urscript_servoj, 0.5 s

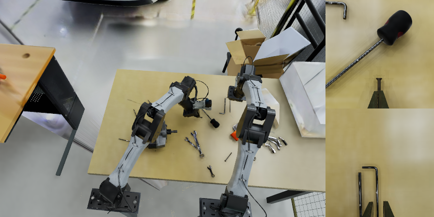R joints -9 141 124 -53 -1 -2, 551 -316 56, 33 -4 -94, -13 -99 0, 14. L joints -29 151 131 -55 35 62, 440 -123 28, -10 -61 -79, -99 11 4, 3. Camera -109 30 918, 54 3 -84, 8 -100 1
servoj([-0.1587, 2.4616, 2.1630, -0.9315, -0.0134, -0.0291]) # right
rq_move(217) # right
servoj([-0.4997, 2.6413, 2.2934, -0.9657, 0.6165, 1.0758]) # left
rq_move(248) # left

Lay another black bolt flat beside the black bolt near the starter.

rq_move(218) # right
servoj([-0.4848, 2.5698, 2.2579, -0.9580, 0.6364, 1.0891]) # left
rq_move(255) # left
